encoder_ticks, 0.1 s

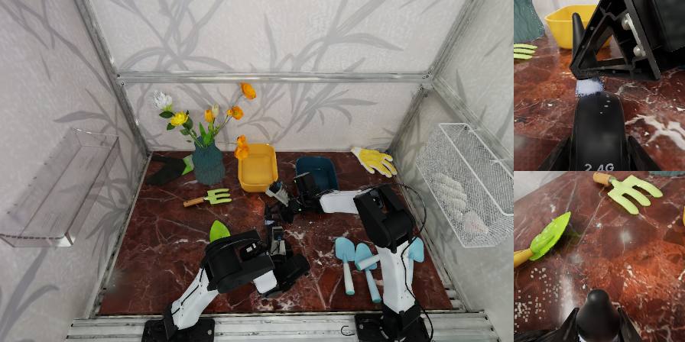R joints 31 124 73 0 -46 -20, 375 29 50, 5 84 -55, 91 -26 -32, 35. L joints -67 124 44 38 -62 -39, 287 14 22, 95 4 -31, 4 -100 0, 51. Camera -155 98 900, 66 -3 -75, -2 -100 1
2401,3455,2875,2045,1525,1825,35,1287,3456,2544,2475,1337,1606,51

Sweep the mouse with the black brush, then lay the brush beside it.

2386,3449,2967,1876,1464,1785,0,1289,3456,2543,2470,1345,1612,10
